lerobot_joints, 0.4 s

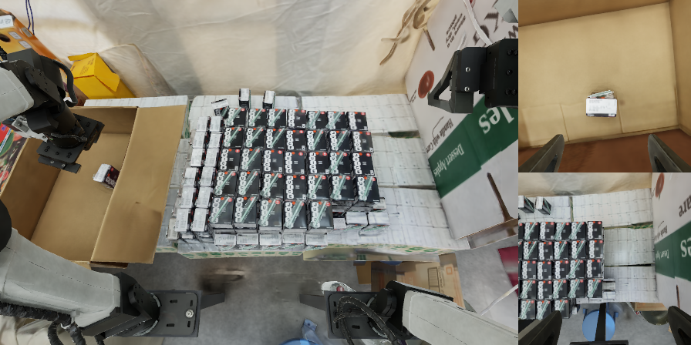R joints -13 77 98 -84 -6 -11, 275 -278 392, 46 -1 -89, -2 -100 0, 94. L joints 23 103 72 -48 -15 -54, 321 415 161, 8 32 -94, 98 -20 1, 76. Camera 44 3 642, 43 1 -90, 1 -100 -1
{"right_j1.pos": -13.1, "right_j2.pos": 77.0, "right_j3.pos": 97.6, "right_j4.pos": -83.6, "right_j5.pos": -5.7, "right_j6.pos": -10.8, "right_grip.pos": 100, "left_j1.pos": 23.3, "left_j2.pos": 102.6, "left_j3.pos": 72.1, "left_j4.pos": -47.8, "left_j5.pos": -15.3, "left_j6.pos": -53.8, "left_grip.pos": 80}

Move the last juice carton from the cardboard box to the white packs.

{"right_j1.pos": -13.1, "right_j2.pos": 77.0, "right_j3.pos": 97.6, "right_j4.pos": -83.6, "right_j5.pos": -5.7, "right_j6.pos": -10.8, "right_grip.pos": 100, "left_j1.pos": 23.3, "left_j2.pos": 104.5, "left_j3.pos": 67.7, "left_j4.pos": -42.4, "left_j5.pos": -16.3, "left_j6.pos": -54.7, "left_grip.pos": 81}
